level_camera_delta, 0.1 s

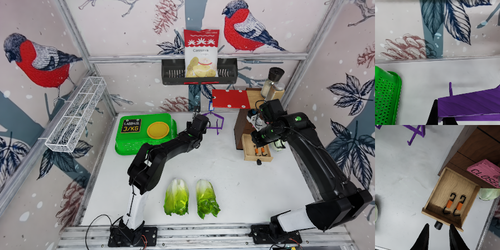R 298 617 451, -4 90 43, 92 -14 37, 27. L 44 716 651, 5 40 91, 100 0 -6, 5. Camera 884, -1 75 66, 100 1 0

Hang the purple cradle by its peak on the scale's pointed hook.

R500500500500500500499 L501506501499500501495
